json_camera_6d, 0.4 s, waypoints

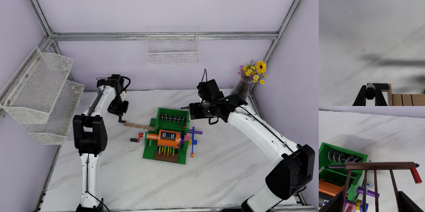R 184 22 828, -9 8 99, 99 -10 10, 75. L -210 42 986, -1 52 85, 99 14 -8, 14. Camera 878, 0 -64 -77
{"right": {"position": [0.184, 0.022, 0.828], "rotation": [-0.110, -0.992, 0.067, 0.990, -0.103, 0.100], "gripper": 0.075}, "left": {"position": [-0.210, 0.042, 0.986], "rotation": [0.157, -0.840, 0.519, 0.988, 0.137, -0.077], "gripper": 0.014}}

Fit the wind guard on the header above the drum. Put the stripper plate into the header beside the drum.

{"right": {"position": [0.184, 0.022, 0.828], "rotation": [-0.110, -0.992, 0.067, 0.990, -0.103, 0.100], "gripper": 0.036}, "left": {"position": [-0.205, 0.032, 0.972], "rotation": [0.135, -0.862, 0.488, 0.991, 0.115, -0.070], "gripper": 0.010}}
